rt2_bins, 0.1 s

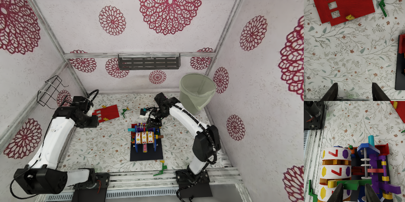R 265 -42 212, -12 64 -76, 99 2 -15, 33. L 271 296 231, 32 -1 -95, 0 -100 1, 48. Camera -116 -46 884, 65 -3 -76, -4 -100 0

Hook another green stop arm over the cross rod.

0 129 125 132 128 128 128 165 136 123 121 128 130 134 149
